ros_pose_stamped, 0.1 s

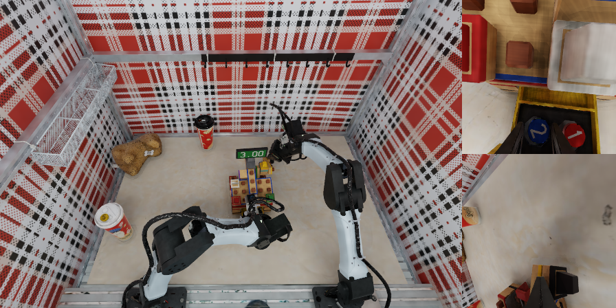R 550 -117 73, 35 52 -78, -22 -76 -61, 0. L 261 -11 57, 69 11 -71, 15 -99 -1, 28. Camera -122 57 899, 64 0 -77, -1 -100 -1
right_pose: {position: {x: 0.5500, y: -0.1172, z: 0.0734}, orientation: {x: -0.929, y: 0.162, z: -0.133, w: 0.305}}
right_gripper: {position: 0.0000}
left_pose: {position: {x: 0.2613, y: -0.0115, z: 0.0566}, orientation: {x: -0.922, y: -0.070, z: -0.379, w: 0.032}}
left_gripper: {position: 0.0283}

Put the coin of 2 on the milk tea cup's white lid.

right_pose: {position: {x: 0.5499, y: -0.1170, z: 0.0735}, orientation: {x: -0.929, y: 0.162, z: -0.133, w: 0.305}}
left_pose: {position: {x: 0.2626, y: -0.0123, z: 0.0517}, orientation: {x: -0.924, y: -0.069, z: -0.374, w: 0.026}}
left_gripper: {position: 0.0290}
